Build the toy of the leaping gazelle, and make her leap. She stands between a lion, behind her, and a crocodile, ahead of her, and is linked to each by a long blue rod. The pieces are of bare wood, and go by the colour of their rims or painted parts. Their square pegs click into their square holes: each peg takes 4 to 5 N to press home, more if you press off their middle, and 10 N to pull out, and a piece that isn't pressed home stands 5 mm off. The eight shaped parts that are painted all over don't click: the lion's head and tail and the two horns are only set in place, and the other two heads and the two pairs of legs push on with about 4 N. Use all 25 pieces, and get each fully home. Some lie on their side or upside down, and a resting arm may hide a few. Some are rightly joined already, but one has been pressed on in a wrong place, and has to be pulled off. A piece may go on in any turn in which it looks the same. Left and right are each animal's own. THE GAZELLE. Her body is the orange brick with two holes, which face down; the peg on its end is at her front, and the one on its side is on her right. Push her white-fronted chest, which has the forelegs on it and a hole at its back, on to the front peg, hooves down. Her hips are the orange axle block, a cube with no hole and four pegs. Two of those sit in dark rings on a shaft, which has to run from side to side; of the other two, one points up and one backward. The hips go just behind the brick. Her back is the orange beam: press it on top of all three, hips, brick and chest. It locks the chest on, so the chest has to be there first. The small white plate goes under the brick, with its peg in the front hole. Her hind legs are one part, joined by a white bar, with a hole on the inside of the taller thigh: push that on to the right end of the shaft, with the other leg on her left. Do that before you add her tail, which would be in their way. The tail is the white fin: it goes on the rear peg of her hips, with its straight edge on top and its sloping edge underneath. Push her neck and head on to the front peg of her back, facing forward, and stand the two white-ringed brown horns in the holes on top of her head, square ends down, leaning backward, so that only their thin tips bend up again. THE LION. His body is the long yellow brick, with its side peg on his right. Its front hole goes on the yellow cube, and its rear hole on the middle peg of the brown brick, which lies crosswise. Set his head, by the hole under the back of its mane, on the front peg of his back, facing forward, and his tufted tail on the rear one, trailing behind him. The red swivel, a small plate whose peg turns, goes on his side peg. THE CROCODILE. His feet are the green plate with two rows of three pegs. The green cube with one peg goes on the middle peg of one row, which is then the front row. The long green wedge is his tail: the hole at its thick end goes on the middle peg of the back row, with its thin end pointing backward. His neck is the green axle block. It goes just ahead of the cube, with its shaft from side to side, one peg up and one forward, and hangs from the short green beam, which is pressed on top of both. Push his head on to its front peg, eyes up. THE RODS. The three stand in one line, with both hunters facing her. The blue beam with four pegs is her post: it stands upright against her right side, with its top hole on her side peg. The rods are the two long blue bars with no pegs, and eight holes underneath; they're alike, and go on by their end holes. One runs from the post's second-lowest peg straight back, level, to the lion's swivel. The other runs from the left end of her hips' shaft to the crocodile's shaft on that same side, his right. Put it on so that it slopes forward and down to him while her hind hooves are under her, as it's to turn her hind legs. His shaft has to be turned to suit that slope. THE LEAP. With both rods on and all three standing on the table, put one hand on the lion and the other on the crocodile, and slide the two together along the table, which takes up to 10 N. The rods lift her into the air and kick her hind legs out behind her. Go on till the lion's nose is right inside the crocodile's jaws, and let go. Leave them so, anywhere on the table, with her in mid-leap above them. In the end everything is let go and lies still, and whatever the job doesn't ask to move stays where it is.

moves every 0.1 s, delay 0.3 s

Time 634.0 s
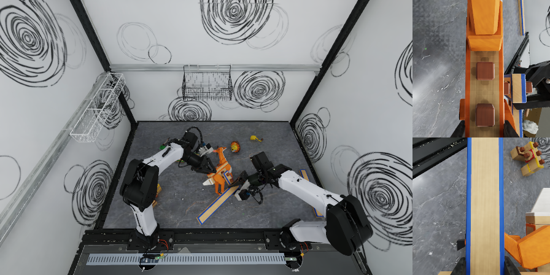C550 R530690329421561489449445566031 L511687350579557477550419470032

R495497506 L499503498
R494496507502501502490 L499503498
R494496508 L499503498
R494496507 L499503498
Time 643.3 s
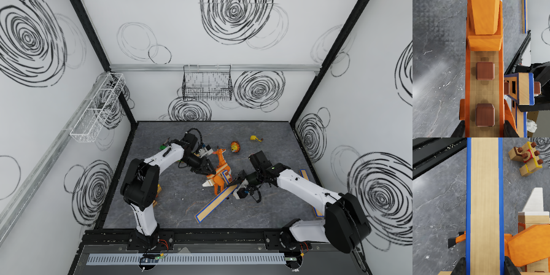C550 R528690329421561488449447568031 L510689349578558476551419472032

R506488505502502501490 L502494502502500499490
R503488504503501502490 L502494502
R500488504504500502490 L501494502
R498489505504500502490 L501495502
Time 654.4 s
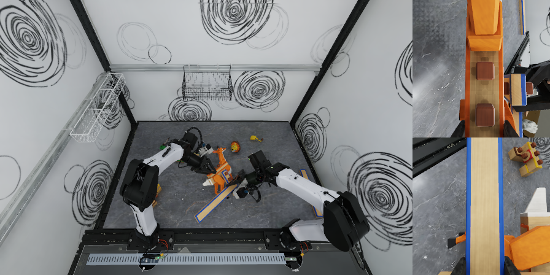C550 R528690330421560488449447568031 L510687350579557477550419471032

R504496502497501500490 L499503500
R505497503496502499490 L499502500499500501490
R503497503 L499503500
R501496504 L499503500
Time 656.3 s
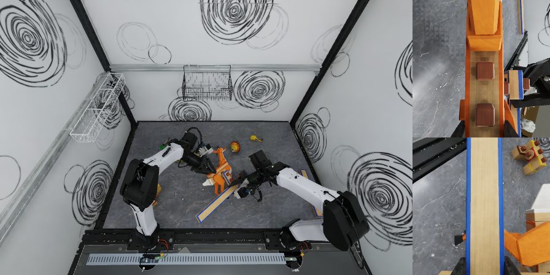C550 R529690330422562486448450569031 L510687350579557476550418472032

R495493505503499503490
R495493505503499503490
R495493505503499503490
R495493505503499503490
R496493504503499503490
R496494503503499503490
R498496502
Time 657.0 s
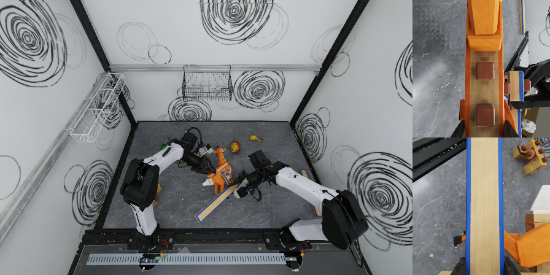C550 R529690330423562486448450569031 L510687350579557476550418471032

R499497501
R499497500
R499497500
R499497500
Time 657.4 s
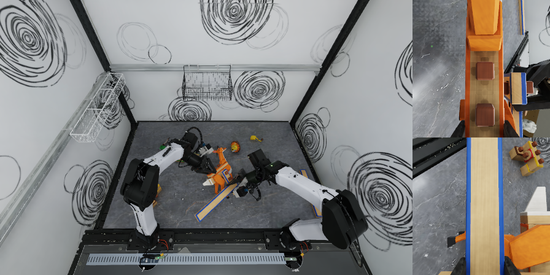C550 R528689331422561487448448568031 L511687350579557476550418471032

R499497500
R499497500
R499497500
R502493500 L497504500500499502490
R505488499501500502490 L495507500500498504490
R505488499 L495507500500498504490
R504489498 L494507501500498504490
R504491499 L494505501500498503490
R504492500501501501490 L495504500
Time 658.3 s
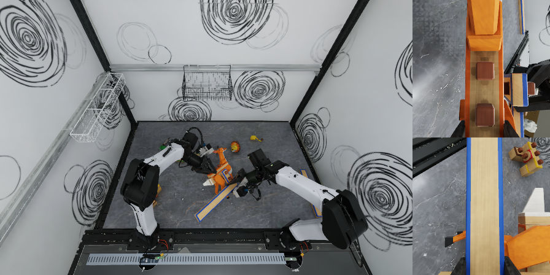C550 R528689331422561487448448567031 L511687350579557476550418470032

R503498497500501501490 L496503500500499502490
R503502496499501500490 L496502500
R503505495498501500490 L496501500
R503507494 L496501500500499501490
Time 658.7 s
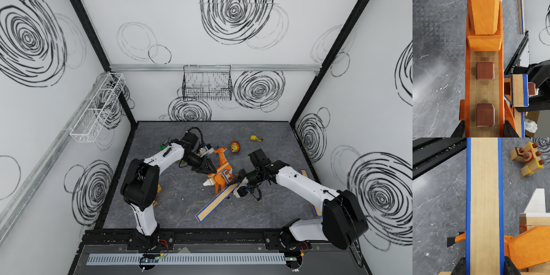C550 R528689330422561486447448568031 L511687350579557476550418470032

R503506495 L496501500
R504505495 L496501500
R502502497 L497500500
R501499498498501500490 L497500500
R500498500499501501490 L497500500
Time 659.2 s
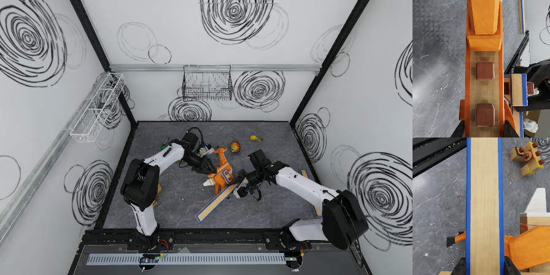C550 R528690331422561487448447567031 L511687350579557476550419470032

R499496501 L497500500
R498495503501501502490 L497500500
R498495502 L497500500
R498496502 L497500499
R499496501 L497501499
R499497500 L498501499
R500497500 L498501498
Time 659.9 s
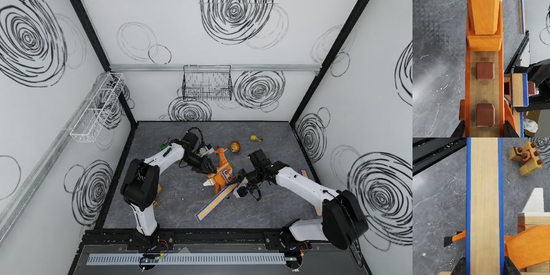C550 R528689331421561488448447567031 L511687350579557476550419470032

R500497500 L498501499
R500497500 L498501499
R500497500 L498501499
R500497500 L498501499
R500497500 L498501499
R500497500 L498501498
R500497500 L498500499
R500497500
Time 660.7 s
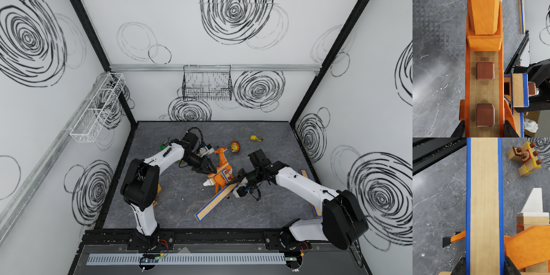C550 R528689331421560488449447567031 L511687350579557476550419470032

R500497500
R500497500
R500498500
hold
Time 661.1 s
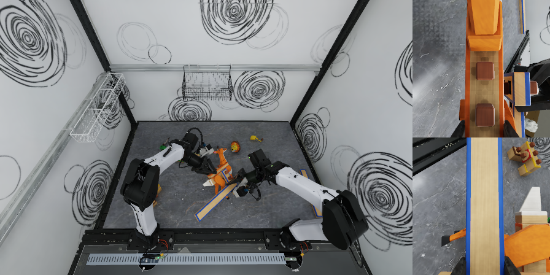C550 R528689331421560488449447567031 L511688349578557476550419470032

hold
hold
hold
hold
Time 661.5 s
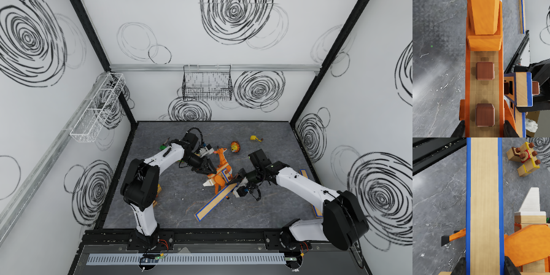C550 R528689331421560488449446567031 L511688349579557476550419470032

hold
hold
hold
R500500499
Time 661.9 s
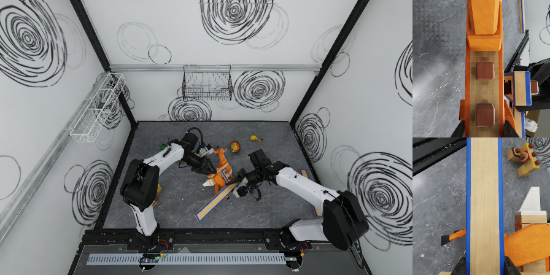C550 R527688331421560488449446567031 L511687349579557476550419470032

R501501498
R501502499
R500503500
R500505500
R500506499499499499490
R500507500
R500508500
R499510500
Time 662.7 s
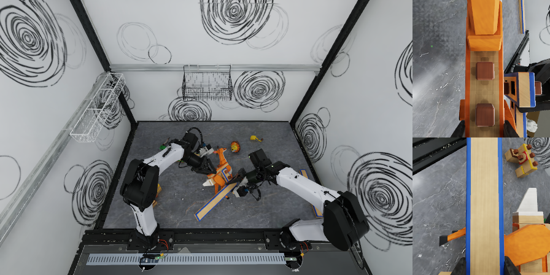C550 R527688331420559489449445566031 L511687349579557476550419470032

R498511500
R501515499498502496490
R504519497496505494490
R502516492495502496490
R500511489496499498490
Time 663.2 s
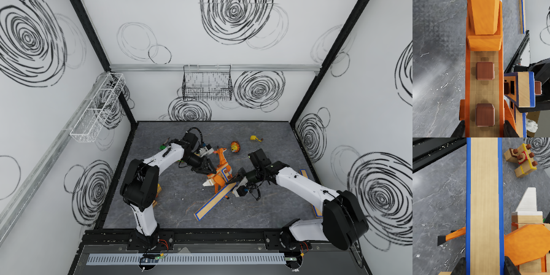C550 R527688332420559489450444566031 L511687349578557476550419470032

R496501497501498501490
R493495504506498504490
R495498508506500503490 L502499499
R499501509505502500490 L502499500
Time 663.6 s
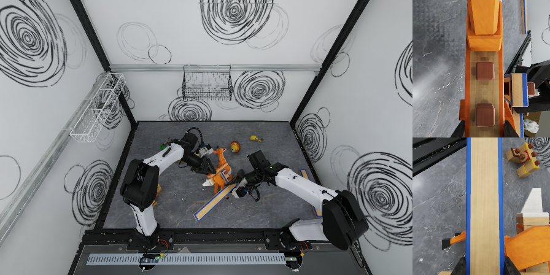C550 R526690331420559488450446568031 L510688349578558476551419471032

R502505508503503498490 L502499500
R504506506502504497490 L502499499
R504507502500503496490 L502499500
R504509498499502496490
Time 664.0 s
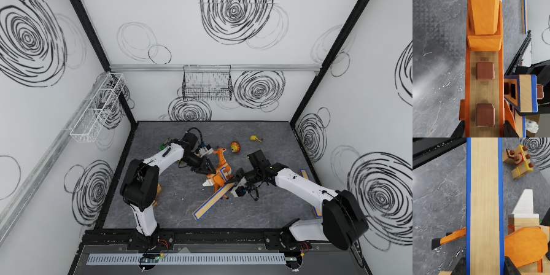C550 R525688333419557490451442565031 L510688350578558476551419471032

R504510495497501496490
R505511495497501496490 L502499499
R505511495497501496490 L502499499
R505511496497501496490
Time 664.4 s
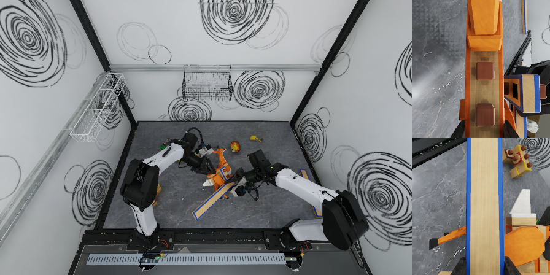C550 R525688333418557491452442565031 L510688350578558476551419471032

R505511496497501496490
R505511496497501496490
R505510496497501496490
R505510496498501496490
R505510497498501496490
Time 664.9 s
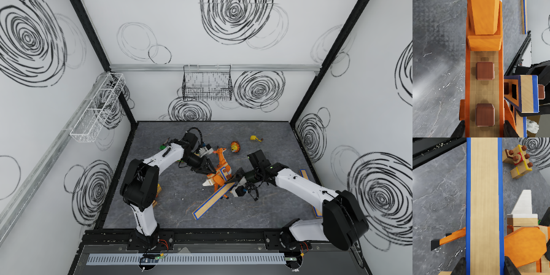C550 R525688333419557490452442566031 L510688350578558477551419470032

R504510497498501496490
R504510497498501496490
R504510497498501496490
R504510497498501496490
R504510497498501496490
R504509498498501497490
R504509498499501497490
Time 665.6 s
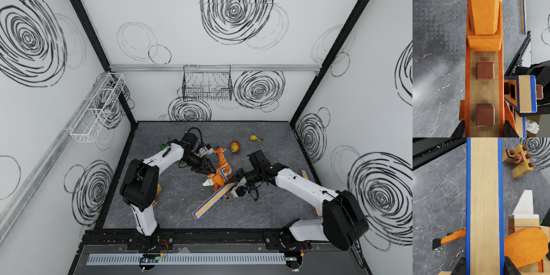C550 R525688332419558490451443566031 L510688350578557477550419470032

R503507499499501497490
R503506499499501497490
R503506500
R503506500
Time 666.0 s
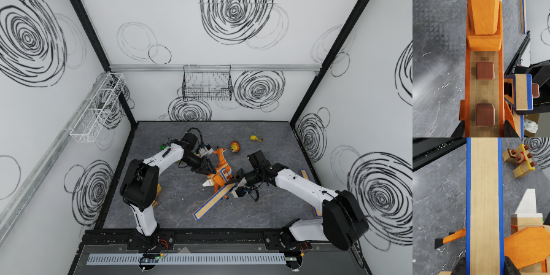C550 R526689332419558490451444566031 L510688349578558476551419471032

R503506499
R503506500
R503506500
R502506500
R503506500
R503506500
R502506500
R504497499500500499490 L498501502499499501490
R506488500501500501490 L496504503499499502490
R505489500 L497504502
R502489502502500502490 L497504502
R500491503502500502490 L498503502
R500493504 L499502501499499501490
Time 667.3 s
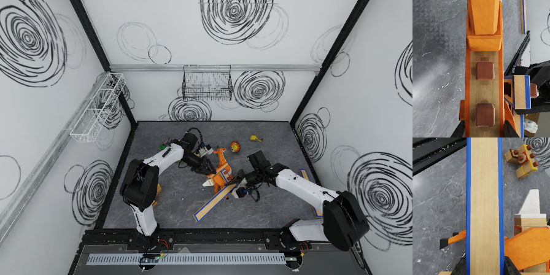C550 R527689330420559489450445567031 L510688349578557476551419471032

R504498502499500500490 L499501501
R507503499497501498490 L499500501499500500490
R508506498496501497490 L500500501
R508507497496501497490
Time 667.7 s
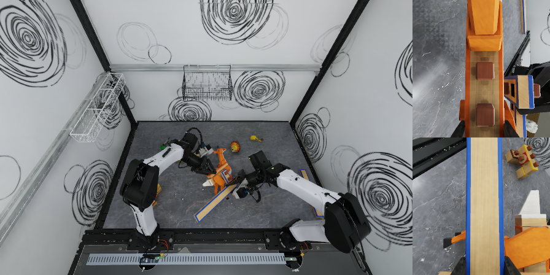C550 R527689330420559488450446568031 L510688349578557476551419471032

R507507498497501498490 L499501502
R505506499 L499501502
R504504500 L499501502
R501502501500500500490 L499501502
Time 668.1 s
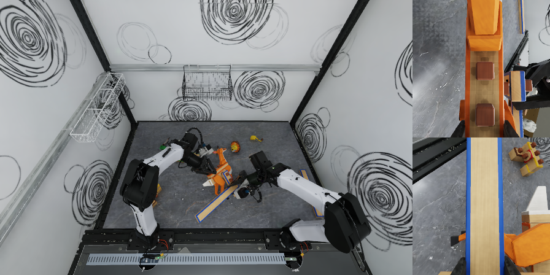C550 R529690329421560487450450570031 L511687349579556476550418471032

R499500502501499500490 L499501502
R497498502503499501490 L499501502
R497498503 L499501502
R496497505503499501490 L499502502
R495496505504499502490 L500503502
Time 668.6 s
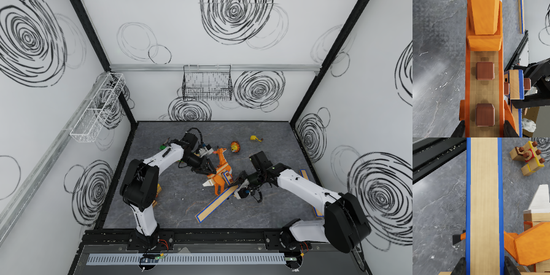C550 R529690329421560487450449570031 L510687349579557476550418471032

R495496505504499501490 L500503501
R495496505503499501490 L500503501
R496496505503499501490 L500503501
R496496505503499501490 L500503501
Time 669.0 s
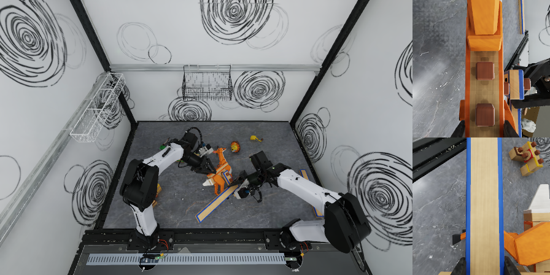C550 R529690329421560488450448569031 L510687349579557476550418471032

R496496505503499501490 L500503501
R497497505503499501490 L500503500
R496496505503499501490 L500504501
R497497505503499501490 L500504500
R497496505503499501490 L500503501
R496496505503499501490 L500503501
R496497505503499501490 L500503501
R497496505503499501490 L500504501
R497497505503499501490 L500504501
R497497505503499501490 L500504500
R497497505503499501490 L500504501
R497497505503499501490 L500504500
R497497505503499501490 L500504500
R497497505 L500504500
R497497504 L500504500
R498498502 L500504500
L500504500
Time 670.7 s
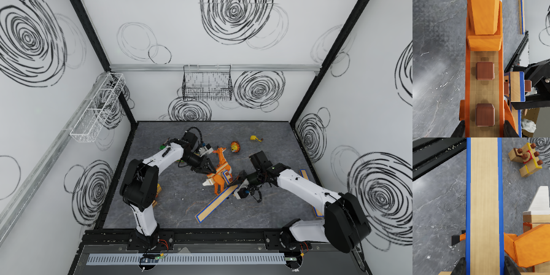C550 R528689330421560488449447568031 L510687350579557476550419471032

L500504500
L500503500
L500503500
L500502500
L500502500
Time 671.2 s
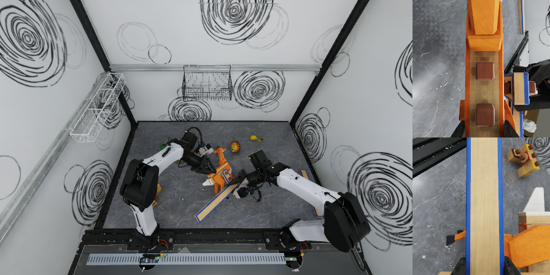C550 R528689330420559488449446567031 L510687350579557476550419471032

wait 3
R500501501
R499502501
R499502501
R499503501
R499503501
R499503501499499500490
R499504501
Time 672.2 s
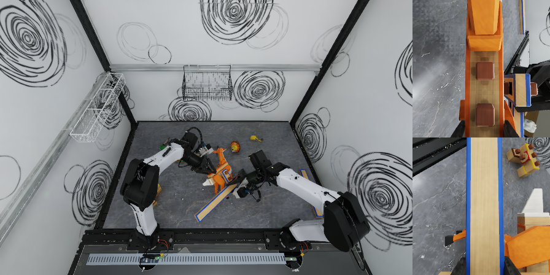C550 R527689331420560488449445567031 L510687350579557476550419471032

R499504501
R499504500
R498504499499500499490
R501508498497502497490
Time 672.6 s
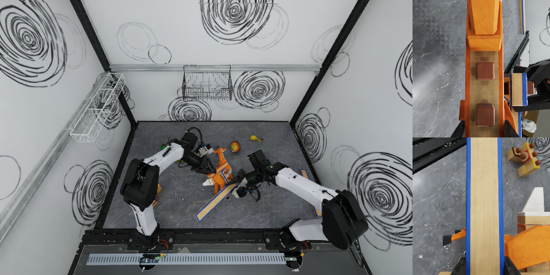C550 R527690331421560488449445566031 L510687350579557476550419471032

R504511497495505495490
R502507493494502498490
R500504488494499501490
R497498494499498504490
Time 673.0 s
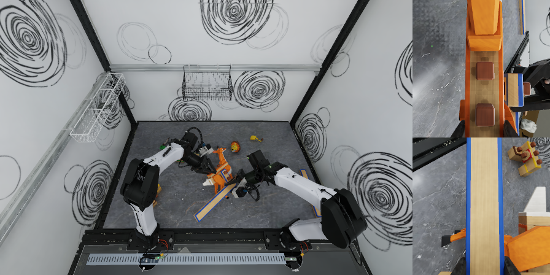C550 R526691332421561488449446567031 L510687350579557476550419471032

R493492500503498506490
R496495503503500505490
R498497506504501503490
R499499507504502502490
R500499507504502502490
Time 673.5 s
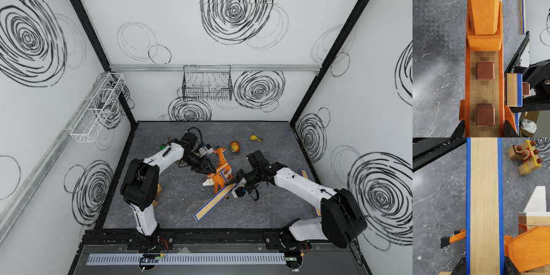C550 R526690332421560489449446567031 L510688350579557476551419471032

R500500503502501502490
R500501499500500501490
R500502496499500501490
R501502496
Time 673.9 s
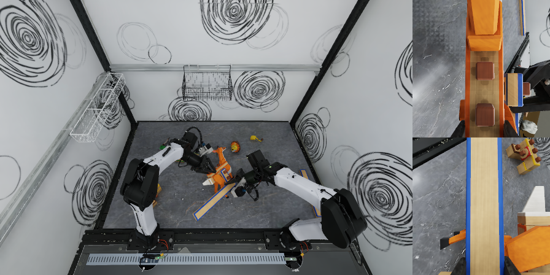C550 R526691332421561490449446567031 L510687351579557477550419471032

R501502496
R501502496
R501502496
R501502496
R501501496
R501500497
R501500497
R501500497
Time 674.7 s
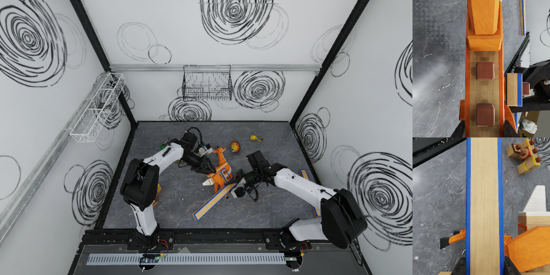C550 R526691332421560490450445566031 L510688350579557477551419471032

R501500497
R501500497
R502500497
R501500497
R501500497
R501500497
R501500497
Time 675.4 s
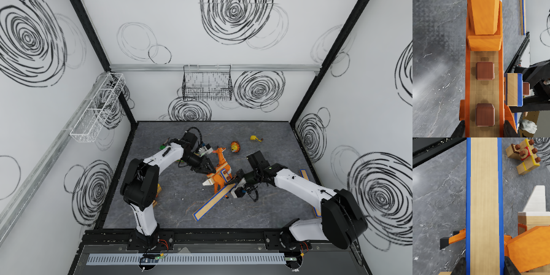C550 R526691332421560490450445567031 L510688350579557476551419472032

R501500497
R501500497
R501500497
R501500498
R501500498
R501500498
R501500498
R501500498
R501500498
R501500498
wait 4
